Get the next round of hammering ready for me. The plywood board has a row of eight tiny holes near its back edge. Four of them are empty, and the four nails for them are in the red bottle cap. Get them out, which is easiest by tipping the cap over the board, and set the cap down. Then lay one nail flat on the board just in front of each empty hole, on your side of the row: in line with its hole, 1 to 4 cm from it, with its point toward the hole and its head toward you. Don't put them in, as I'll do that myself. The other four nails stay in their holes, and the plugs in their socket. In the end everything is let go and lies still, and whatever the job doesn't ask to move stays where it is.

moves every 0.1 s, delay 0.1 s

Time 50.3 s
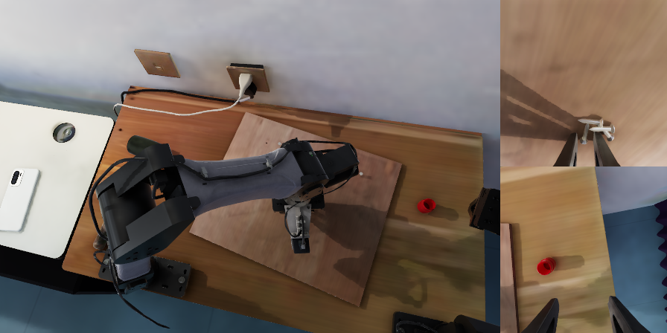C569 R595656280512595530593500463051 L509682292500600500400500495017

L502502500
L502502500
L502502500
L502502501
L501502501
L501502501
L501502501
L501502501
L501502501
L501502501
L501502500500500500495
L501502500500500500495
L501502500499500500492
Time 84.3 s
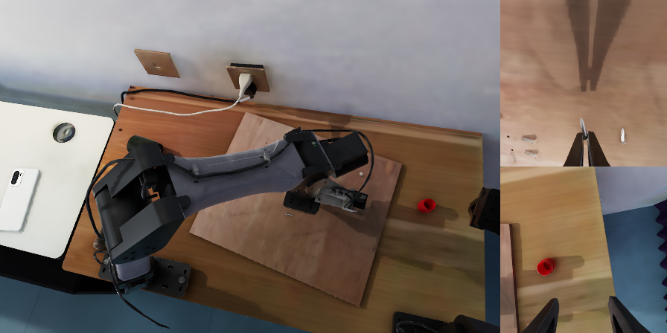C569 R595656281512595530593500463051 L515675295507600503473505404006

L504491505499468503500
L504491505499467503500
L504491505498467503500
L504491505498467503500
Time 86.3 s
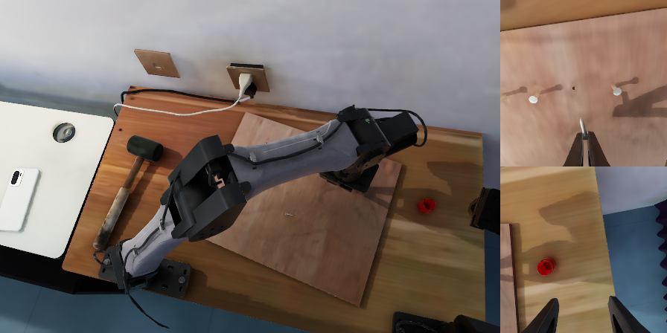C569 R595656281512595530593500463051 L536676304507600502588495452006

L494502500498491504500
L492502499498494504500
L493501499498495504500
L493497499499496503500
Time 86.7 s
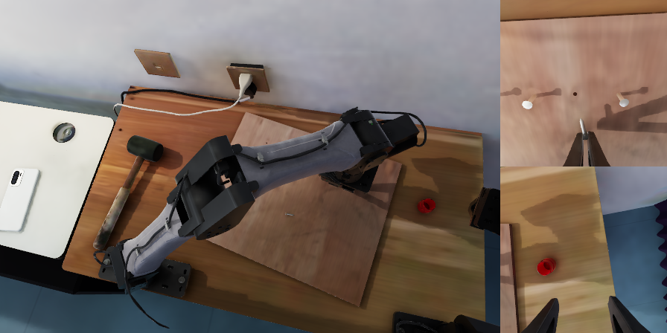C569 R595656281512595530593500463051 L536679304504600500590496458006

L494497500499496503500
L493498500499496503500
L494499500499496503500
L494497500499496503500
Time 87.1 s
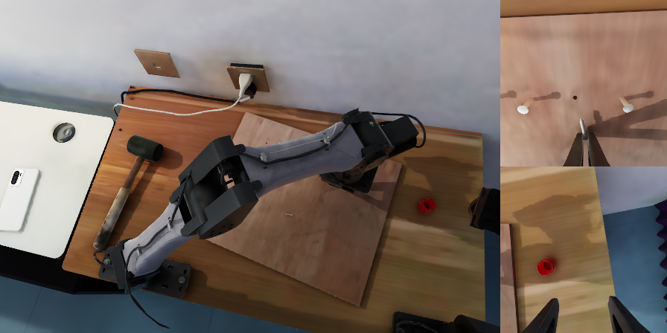C569 R595656281512595530593500463051 L536681303503600500591497458006

L494494500499497503500
L495492500500497502500
L493492500500497502500
L493492499500497502500
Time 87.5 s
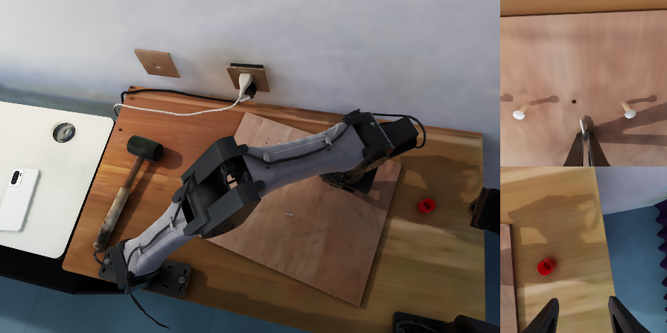C569 R595656281512595530593500463051 L536681304503600500591497459006

L493492500500497502500
L495493500
L497493501
L499493502
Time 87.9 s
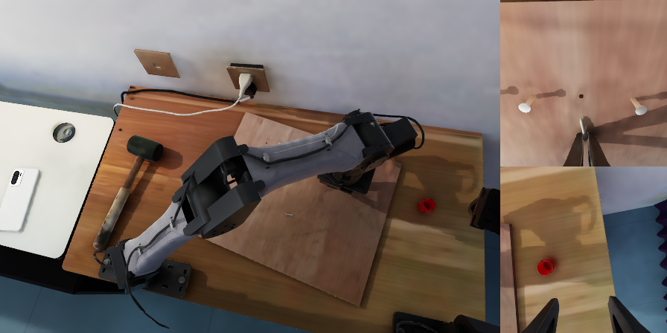C569 R595656281512595530593500463051 L534682303500600498592500461006

L501493502
L501493503
L501493503
L502493503
L502493503
L501494503
L501494502
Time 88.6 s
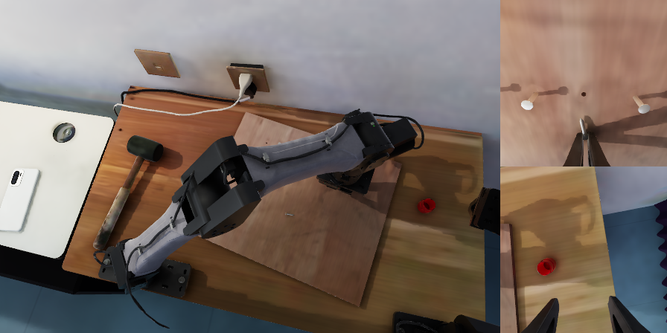C569 R595656281512595530593500463051 L534681303500600499592500461006

L501496502
hold
L500502501
L500502501
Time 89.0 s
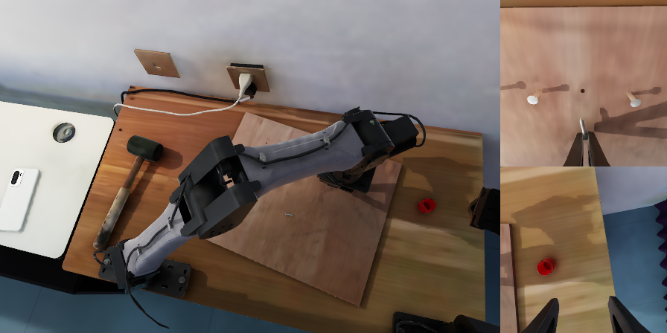C569 R595656281512595530593500463051 L535679303501600500592499461006

L500502500
L500502500
L500502500
L500502500
L500502500
L500502500
L500502500
L498503501499508501500
L496505502499515501500
L496506501499518502500
L497509500499517502500
L497510498498513502500
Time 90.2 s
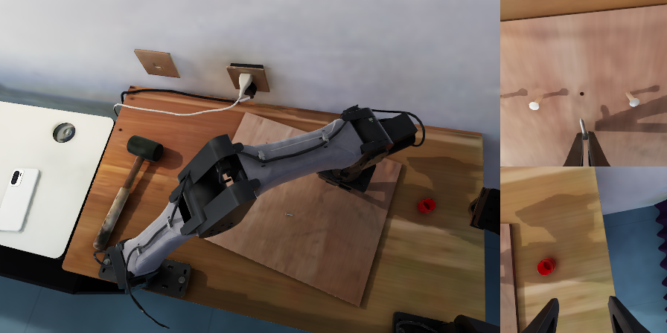C569 R595656281512595530593500463051 L534679304501600500587499451006

L498511498498509503500
L498511498498506503514
L498511498498504503512
L496514497498503503507
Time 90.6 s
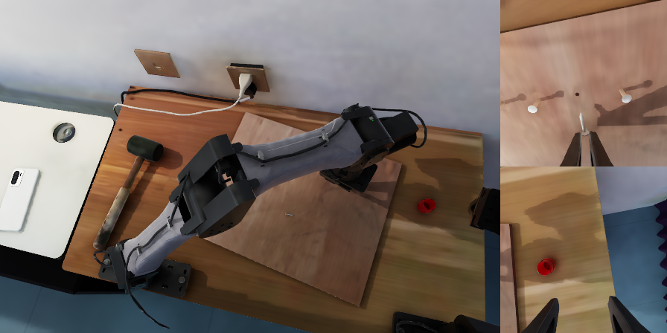C569 R595656281512595530593500463051 L535678304502600500584498446014

L494516496498502504500
L494516497498502504500
L495514497498501503500
L496507497
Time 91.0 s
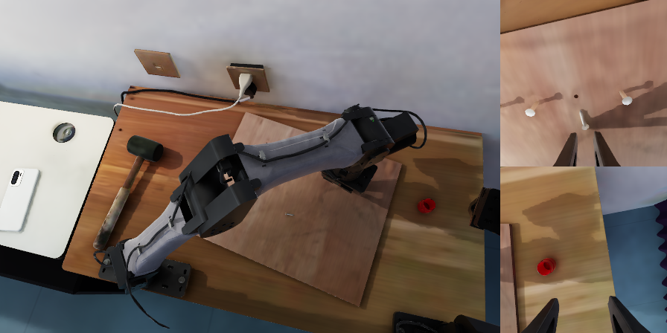C569 R595656281512595530593500463051 L534680304500600499583499444018

L497497498499500500500
L499483498501500497500
L499473498502500495500
L497468497502503494500
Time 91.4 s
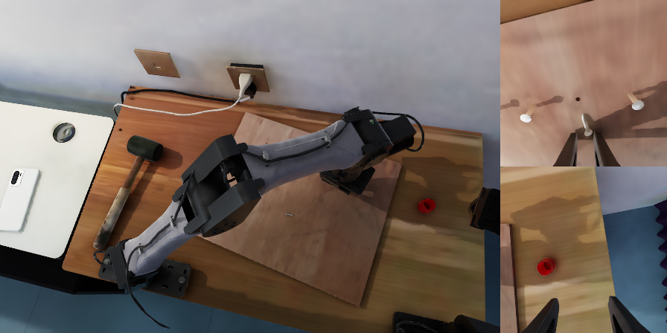C569 R595656281512595530593500463051 L533682304498600499583501444018

L498462497503506492500
L497464495504511492500
L496469494504515492500
L494476492504521492500
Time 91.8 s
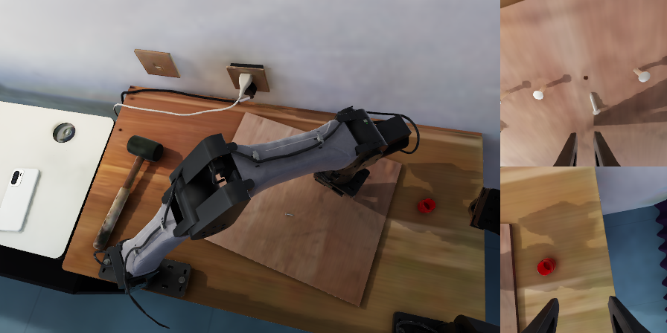C569 R595656281512595530593500463051 L529678302498600499579501439018

L494480490504524492500
L494480489504527492500
L497478489505528491500
L497478490505529490500
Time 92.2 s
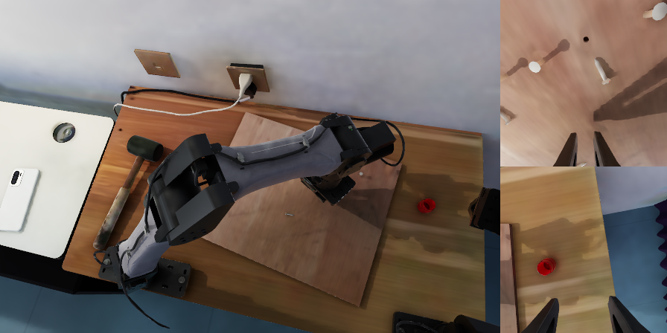C569 R595656281512595530593500463051 L521678299496600498562501422018

L497479488505530490500
L497480488505530490500
L497481489505530490500
L497481489505530490500
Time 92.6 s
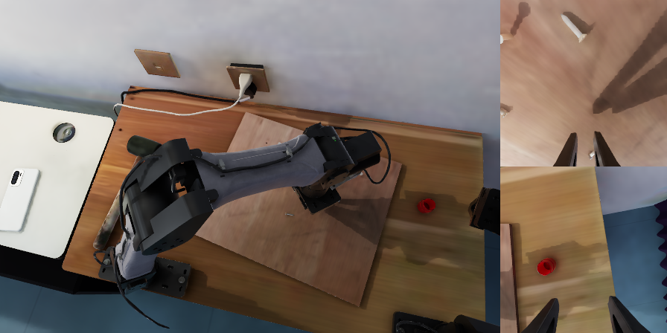C569 R595656281512595530593500463051 L515677294497600499538500408018

L497482489505529490500
L497482489505529490500
L497483488505529490500
L497484489505529490500
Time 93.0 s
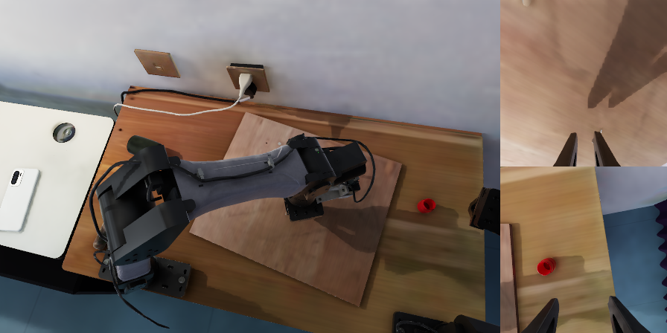C569 R595656281512595530593500463051 L510677291499600499516500401018

L498484489505528490500
L500485491504524490500
L503485493504520490500
L507490496503514492500
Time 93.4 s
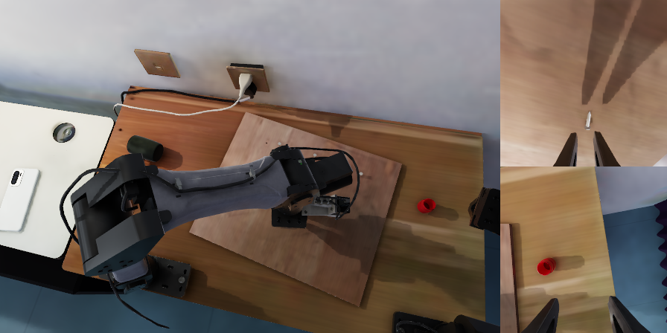C569 R595656281512595530593500463051 L505677287500600500491500400018

L509493497502510494500
L510496497502506495500
L509498497501505495500
L509501497501503496500
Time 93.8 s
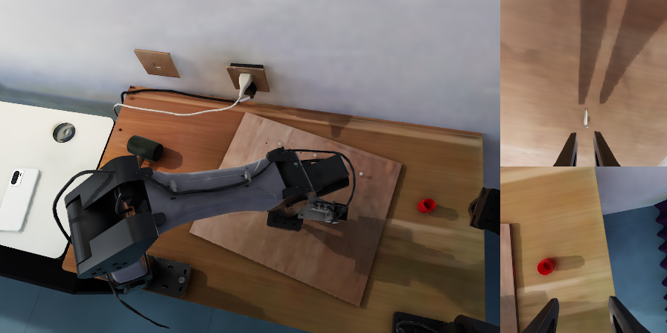C569 R595656281512595530593500463051 L504677287501600501482501402018

L508503498500502498500
L507505497
L507504497
L509499498501501497500
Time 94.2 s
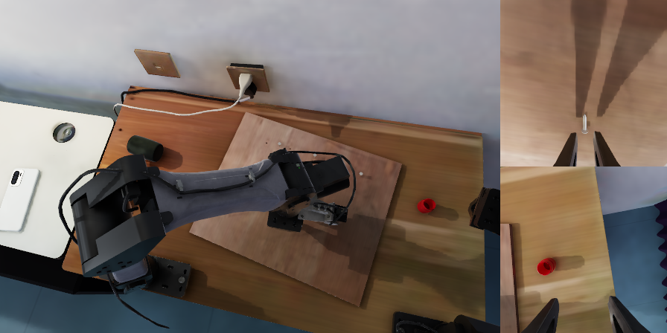C569 R595656281512595530593500463051 L504679286499600500481500402018

L509497498501501496500
L509497498501501496500
L509497498501501496500
L509496498501501496500
L508497498501501496500
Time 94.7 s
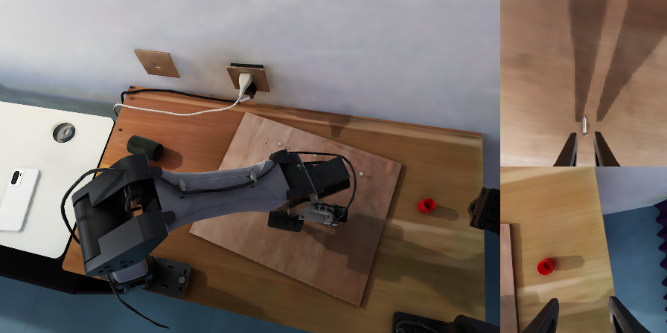C569 R595656281512595530593500463051 L505679286500600500480500402018

L506497499501500497500
L504497500
L502497500
L501497500
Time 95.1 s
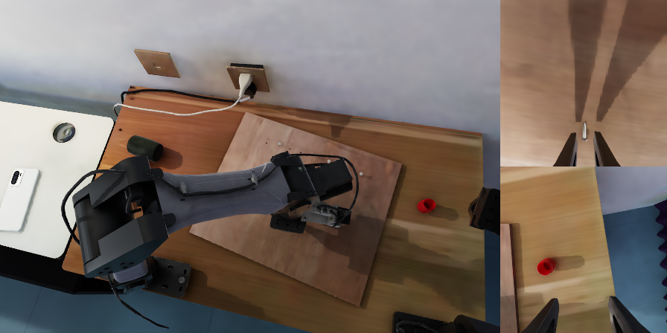C569 R595656281512595530593500463051 L506679286502600501479501402018

L500497500
L500497500
L500497500
L500497500
L500497500
L500497500
L500498500
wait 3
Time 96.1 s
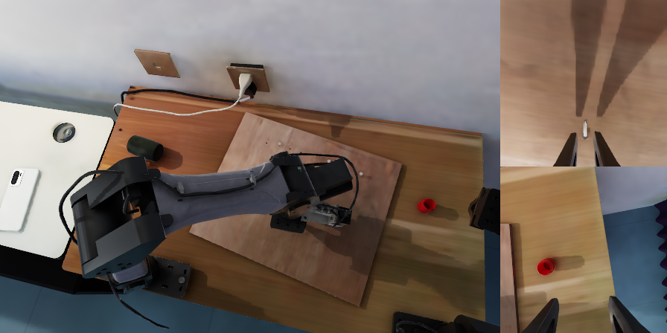C569 R595656281512595530593500463051 L507679286503600501479502402017

hold
L499504500499500501500
L498507501499500502500
L498512501498500504500
L498516500498500505500
L498516500498501505500
L498515500498501505500
L499512501499501504495
L500510500499501503495
L500510500499501503492
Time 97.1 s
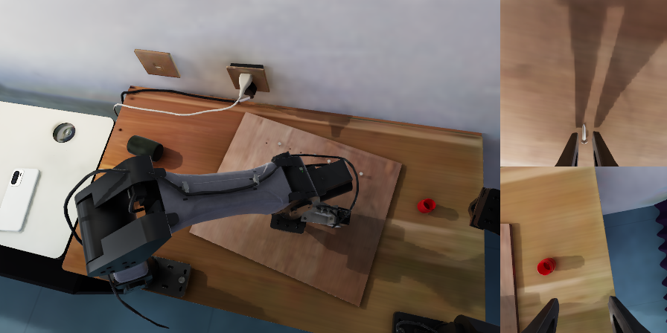C569 R595656281512595530593500463051 L506680286501600501479501402013

L499510501499501503493
L500509501499500503495
L501505501499501501495
L501503500
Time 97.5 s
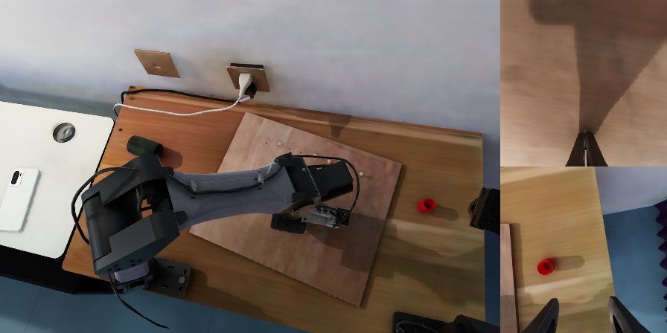C569 R595656281512595530593500463051 L506682286499600500479500402003

L500503500
L500503500
L500503500
L500498500500500499505
L500493500501500498500
L500483501502500495500
L500473501503499492500
L499470504503496490500
L498467507503493489500
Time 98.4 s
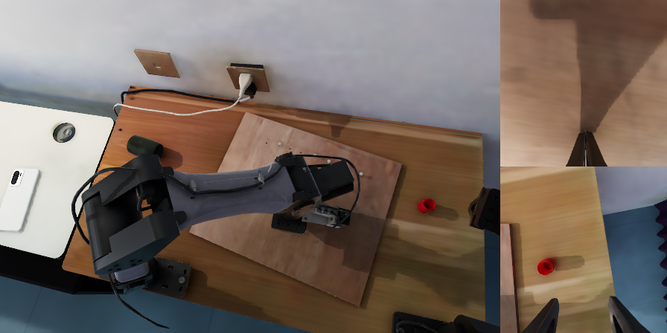C569 R595656281512595530593500463051 L506680286501600501479501402003

L495474513502487490500
L492482517500482491500
L490487519499477491500
L491487520499474490500
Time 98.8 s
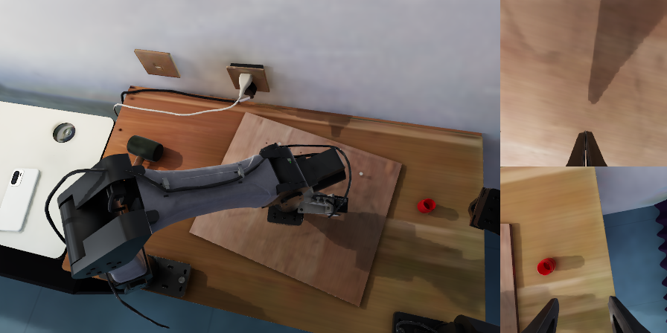C569 R595656281512595530593500463051 L504677291506600503491503400003

L493485521499472488500
L494484521500471487500
L495484522501471486500
L495484522501471486500
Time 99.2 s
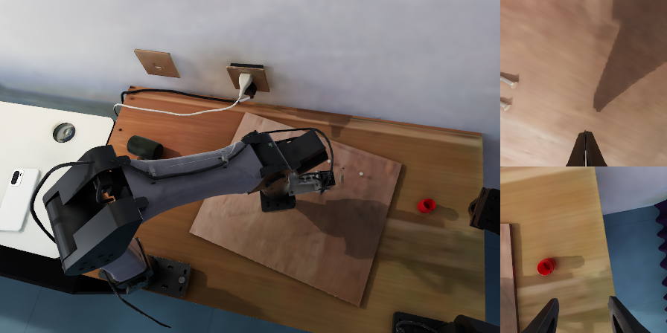C569 R595656281512595530593500463051 L500677297510599504514503401003

L496484523502471486500
L496484524502470486500
L496484524503470486500
L496484524504470487500
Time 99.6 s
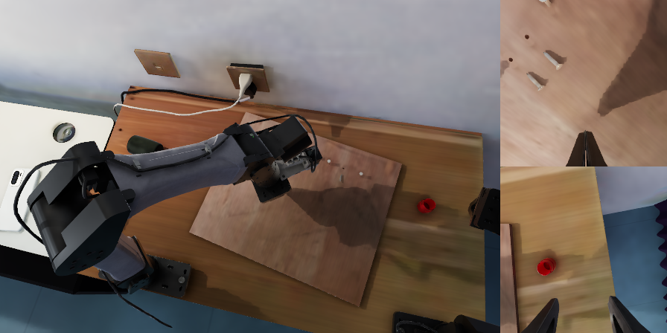C569 R595656281512595530593500463051 L497677305516598509542502409003

L496483525505470487500
L495483527506470487500
L493483529507470488500
L492483531509469488500
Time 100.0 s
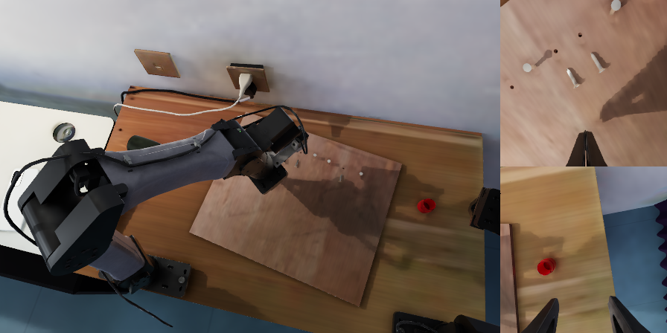C569 R595656281512595530593500463051 L495677311519597515564499423003

L493482531510469489500
L493482531510469489500
L493481530510471490500
L492481529510473490500
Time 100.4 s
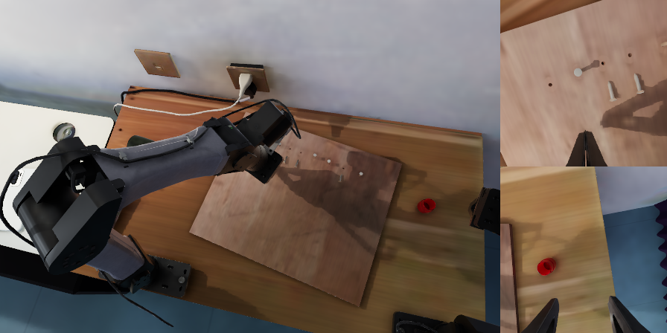C569 R595656281512595530593500463051 L493677317519595523580499439003

L493485523509478492500
L494488519508482494500
L496492514506487496500
L496495511504490497500
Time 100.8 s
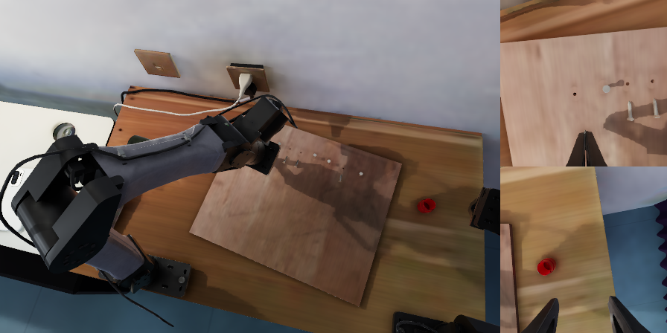C569 R595656281512595530593500463051 L492677322518594531589498454003

L497499509503492499500
L497502508502493500500
L497499508503494499500
L499496509503495498500
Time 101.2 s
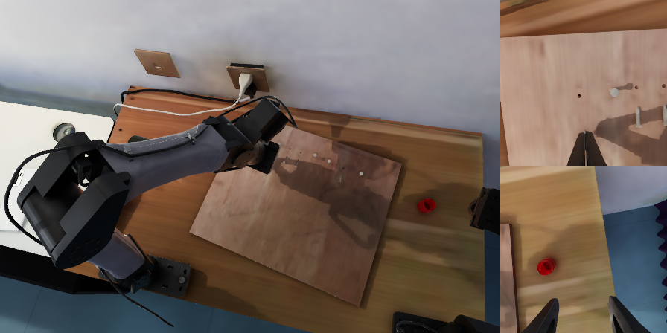C569 R595656281512595530593500463051 L491680322515594529590499457003

L500495509504495498500
L500496509503495498500
L500495509504495498500
L501492509504496498500
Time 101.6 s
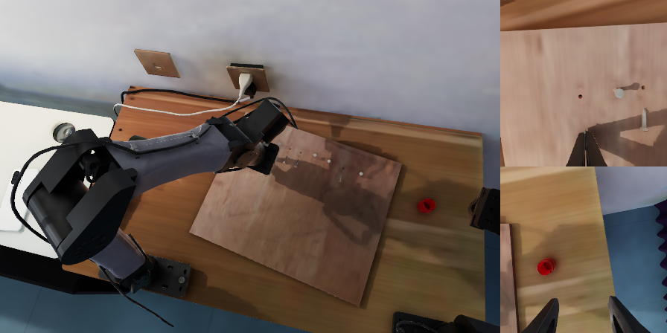C569 R595656281512595530593500463051 L491681322514595529590499457003

L501491510504496498500
L501491509504496498500
L501491509504496498500
L501491509504496497500
L502491508504497497500
L502492506503498498500
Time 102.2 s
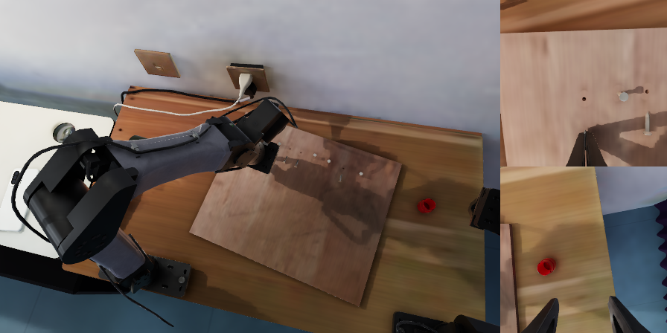C569 R595656281512595530593500463051 L490681324514594531592500460003

L502493503502499498500
L502494502
L502494501
L502495501
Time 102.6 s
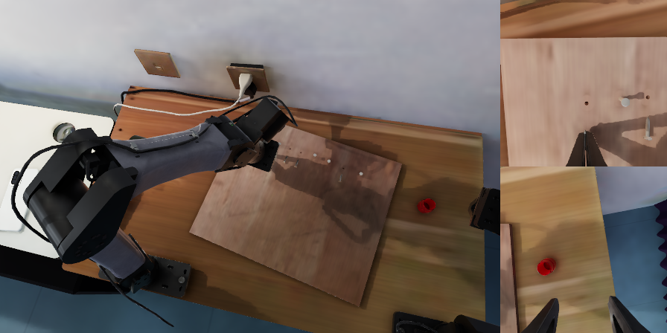C569 R595656281512595530593500463051 L490680325514594532592500461003

L501495500
L501496500
L501498500
hold
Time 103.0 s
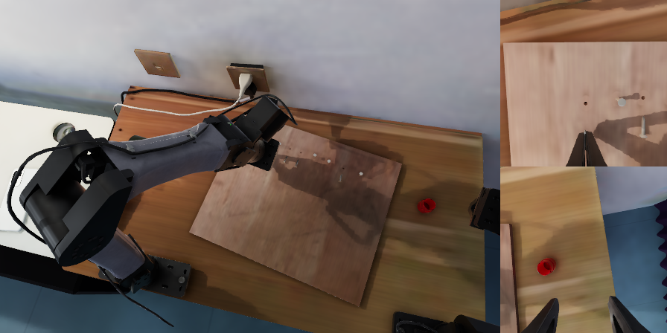C569 R595656281512595530593500463051 L491679325515593533592499461003

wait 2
L500504499
L500506499499500501500
L500508499498500502500
L499509499498500502500
L499509499498500502515
L498511497497500503515
L498511497497500503510
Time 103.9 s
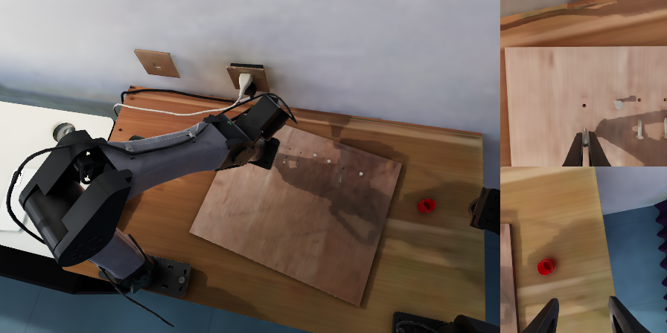C569 R595656281512595530593500463051 L491678325516593533592499461016

L497511497497500503500
L496511496497500503500
L497509496498500502500
L497501497499500501500
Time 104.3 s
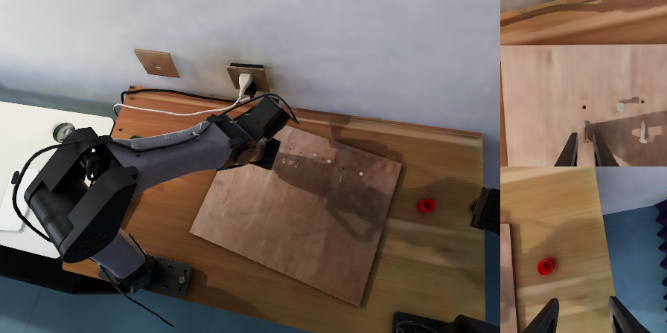C569 R595656281512595530593500463051 L491680325514594532592499461016

L498495498501500499500
L498484497503501497500
L498473497505501494500
L494464493505500494533
L489461488504501495533
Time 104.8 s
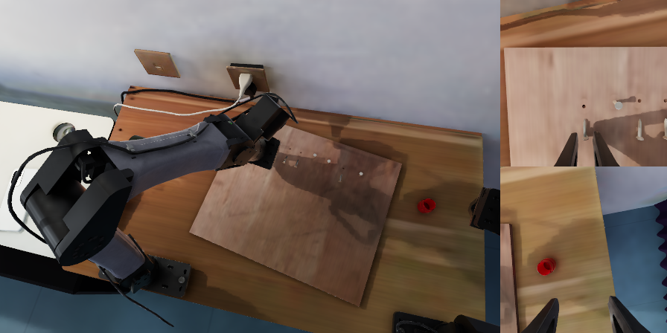C569 R595656281512595530593500463051 L492675326518592536592497461032

L481466478500501499517
L473473469497501503500
L466474461494501506500
L462473456492501508500
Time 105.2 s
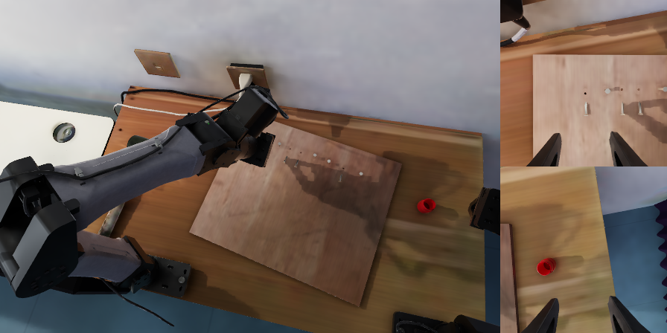C569 R595656281512595530593500463051 L487663322520590538592496461049

L463475457492501508500
L467478460493501508500
L475483469494501506500
L481486476496501505500
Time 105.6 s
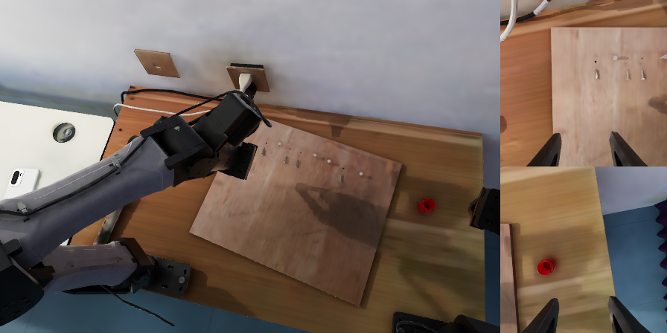C569 R595656281512595530593500463051 L479656313516593533592498461049

L488489485498500503500
L493491489
L496492493
L497491495
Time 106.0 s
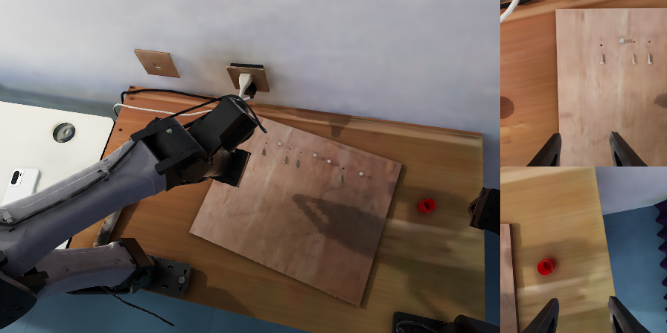C569 R595656281512595530593500463051 L476655309512595529592500462049

L498491496
L498491497
L499491498
L499495499
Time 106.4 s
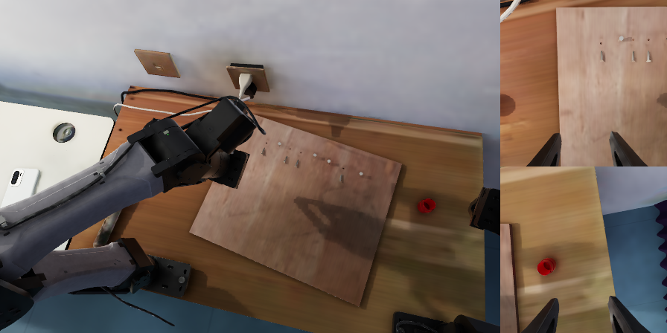C569 R595656281512595530593500463051 L476654308512595530592500462049

hold
hold
hold
hold
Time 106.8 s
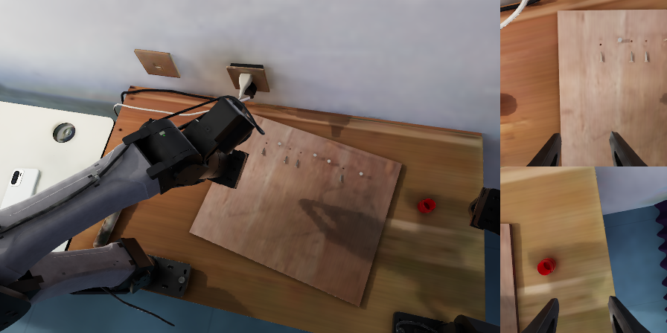C569 R595656281512595530593500463051 L476653308512594530592500461049

hold
hold
hold
hold
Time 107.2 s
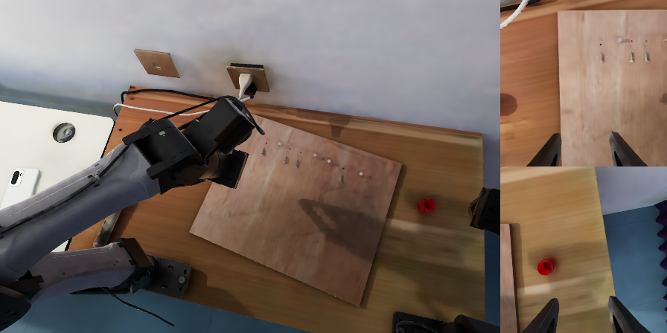C569 R595656281512595530593500463051 L476653308512594530592500461049

hold
hold
hold
hold
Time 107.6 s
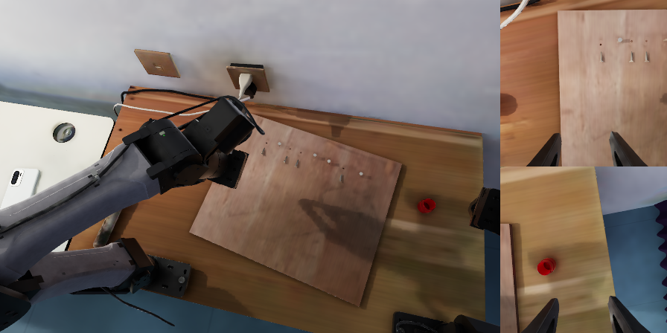C569 R595656281512595530593500463051 L476653308512594530592500461049

hold
hold
hold
hold
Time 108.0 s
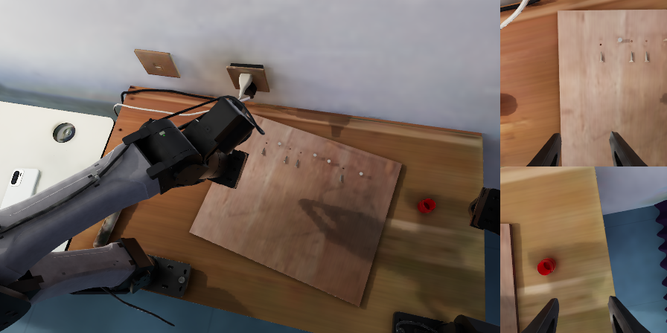C569 R595656281512595530593500463051 L476653308512594530592500461049

done
